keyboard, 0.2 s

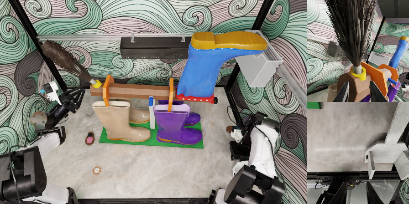R 349 739 295, -4 100 -8, 100 3 -4, 31. L -314 534 516, 67 -34 66, 56 -35 -75, 33. Camera 888, -1 77 64, 100 1 0

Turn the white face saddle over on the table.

R> d12 f9 s5 k1 l1 x1
